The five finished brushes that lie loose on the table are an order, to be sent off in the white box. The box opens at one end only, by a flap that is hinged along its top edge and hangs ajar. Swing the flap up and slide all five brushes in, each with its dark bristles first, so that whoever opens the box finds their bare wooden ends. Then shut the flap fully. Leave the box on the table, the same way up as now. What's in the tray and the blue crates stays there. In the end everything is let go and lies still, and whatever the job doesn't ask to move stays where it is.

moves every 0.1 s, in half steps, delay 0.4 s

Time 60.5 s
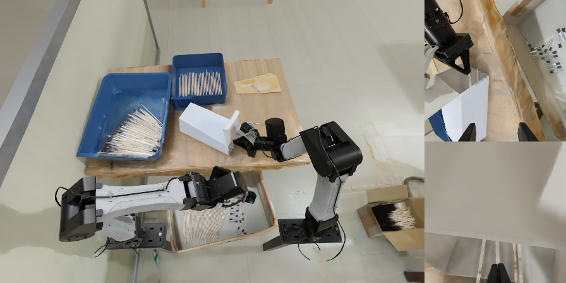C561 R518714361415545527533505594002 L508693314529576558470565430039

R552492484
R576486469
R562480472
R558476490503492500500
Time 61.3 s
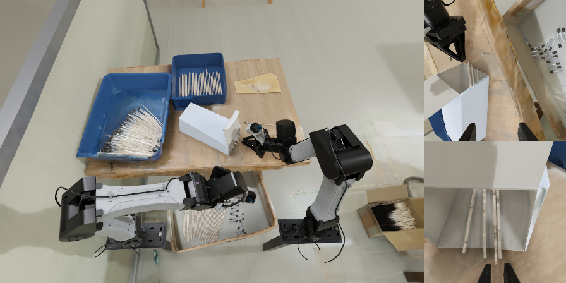C561 R528713362418545534540503592013 L508693314529576558470565430039

R554484494494482497506
R568480505494482497500
R555484501496484499500
R552498490492482500500
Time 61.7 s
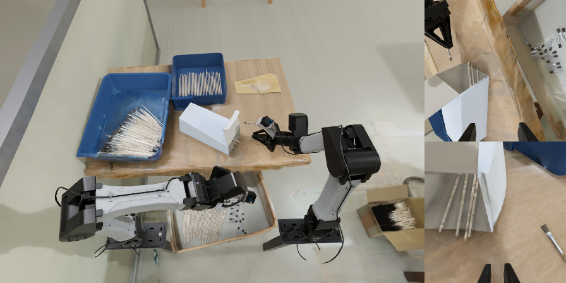C561 R539712367418547534539502592015 L508693314529576558470565430039

R554512481486482501500
R568508493486482501500
R553502491490486502500
R550500489489486503507
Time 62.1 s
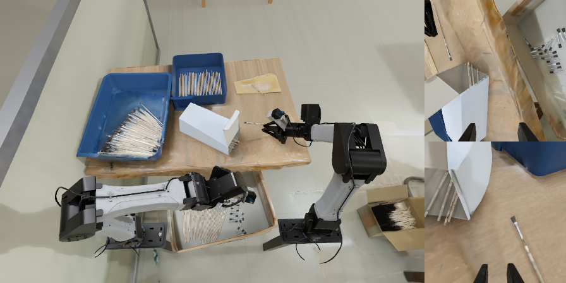C561 R549707373419549533536497593019 L508693314529576558470565430039

R550504483486484504507
R559504494486484504500
R552502487488488505500
R540500479486488506500
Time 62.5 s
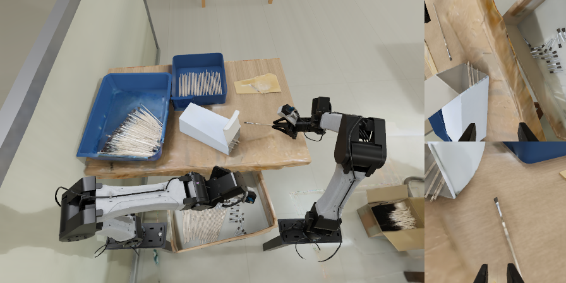C561 R561708378420552529532496595020 L508693314529576558470565430039

R528500474485490508500
R526500480485490508500
R523500480488492508500
R523498480488494508500
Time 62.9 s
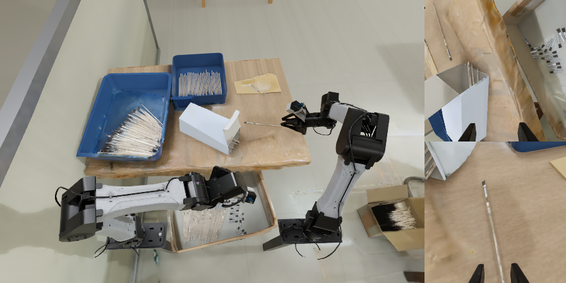C561 R571709382420555525528496596025 L508693314529576558470565430039

R517500478486496506500
R513498479486496506500
R512500478486496506500
R513502479486496506500
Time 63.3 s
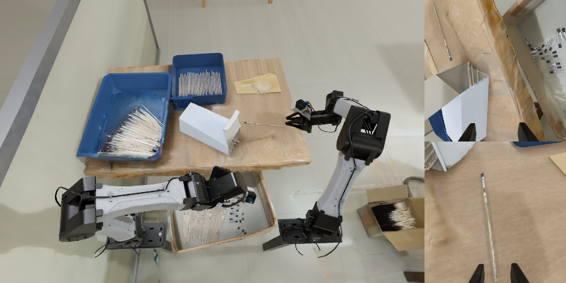C561 R576709383420556521524497597025 L508693314529576558470565430039

R515502481486498506500
R509502478486498506500
R503500476486498506500
R499500475486498506500
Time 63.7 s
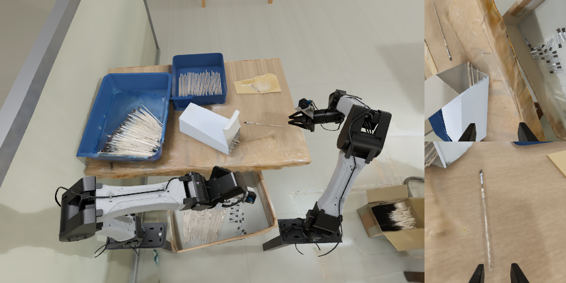C561 R579709384419556520522497597025 L508693314529576558470565430039

R497500476486498506500
R499500477488500508500
R499500477488500508500
R499500480489500506500
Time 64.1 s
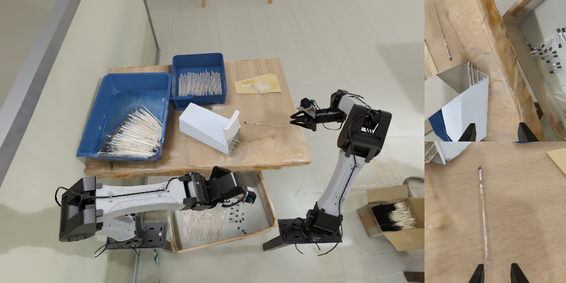C561 R581709385419556519521497598025 L508693314529576558470565430039

R498498485490500505500
R497498489493500505500
R497496495
R499496499
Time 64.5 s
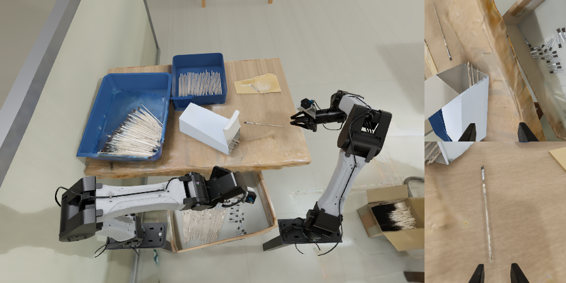C561 R581709383419556518521500598025 L508693314529576558470565430039

hold
R500498503
hold
hold
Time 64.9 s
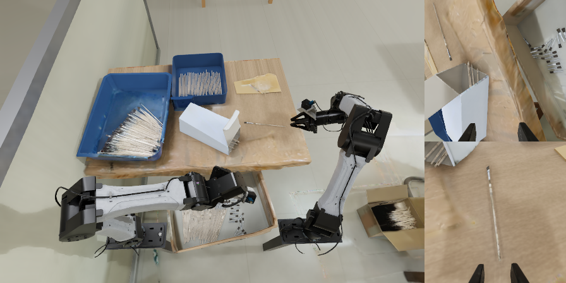C561 R580709381418555515521504598025 L508693314529576558470565430039

hold
R483512507503494503500
R467526510502488504500
R454538512503484505500
R442542510503480505500
R451538504502484504500
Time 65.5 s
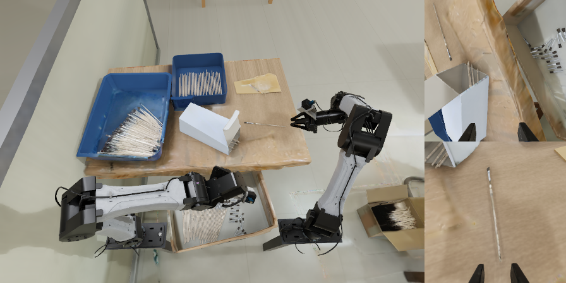C561 R580709381418555515521504598025 L508693314529576558470565430039

R468534503503490503500
R483532495499496501500
R490536491497498500500
R489540485493498499500
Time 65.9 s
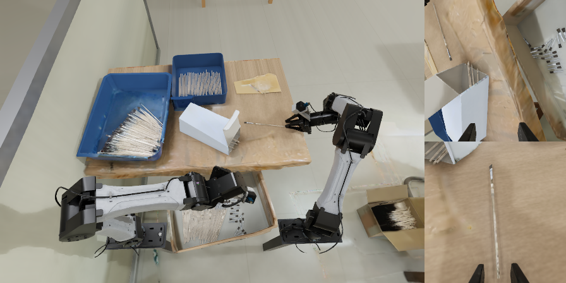C561 R575716383415552510514505599025 L508693314529576558470565430039

R490546481490496499500
R492548479490496496500
R495550479490496493500
R496550478491494489475
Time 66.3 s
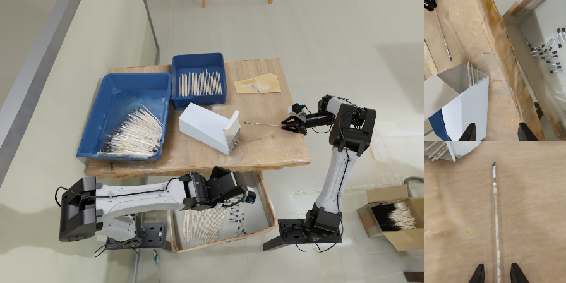C561 R573719383414551508512505599025 L508693314529576558470565430039

R497552476489494488475
R499554477491494486491
R499556477491494486500
R502510489498494485500
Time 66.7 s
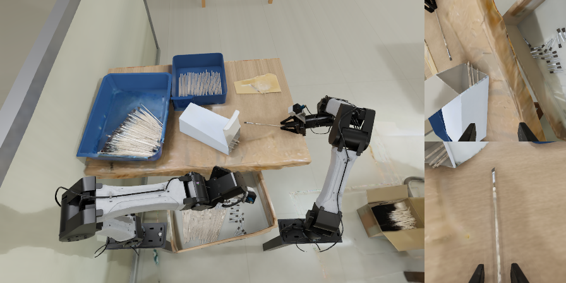C561 R572719383412546509513506599017 L508693314529576558470565430039

R506462500506494484500
R517456472508500485499
R524450446506506487499
R526448424507510493499
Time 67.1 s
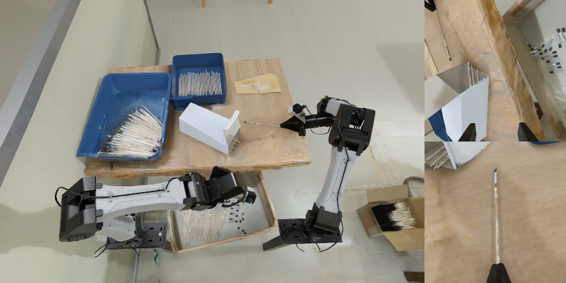C561 R572719383412546509513507599002 L508693314529576558470565430039

R521458422509516492499
R510470423511518494499
R494474422510520495499
R482478433511522497499
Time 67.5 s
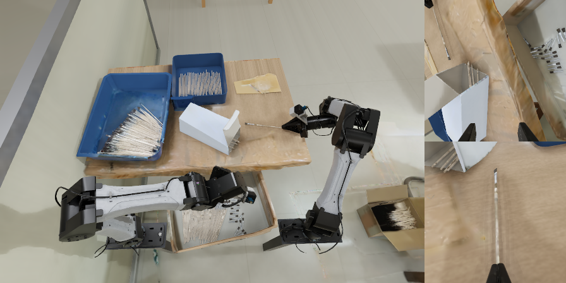C561 R573714378412547510515508599002 L508693314529576558470565430039

R474480439513524498499
R472484448513526501499
R483486474514520499499
R482488490514518499499
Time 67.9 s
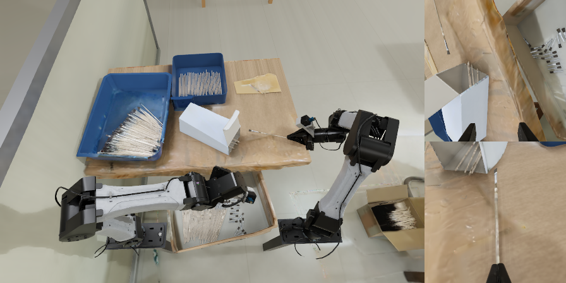C561 R574711362414548518524508597002 L508693314529576558470565430039

R480490495511516499499
R474490487510516501499
R473488492510512501499
R477488498511510499499
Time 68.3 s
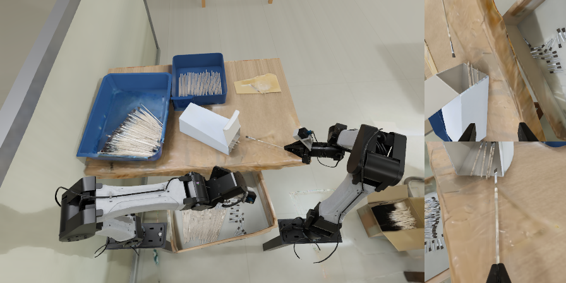C561 R569710351416547527534507594002 L508693314529576558470565430039

R483488501510508498499
R484488499510508498499
R486488498510508498499
R484492497508508497499
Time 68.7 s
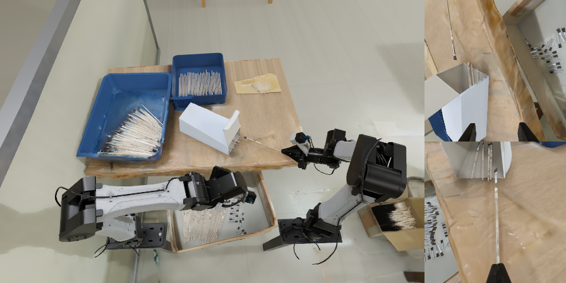C561 R565710347418546534541506591002 L508693314529576558470565430039

R486492498508506497499
R490492502508506497499
R497494506507504495499
R499494507508504494499
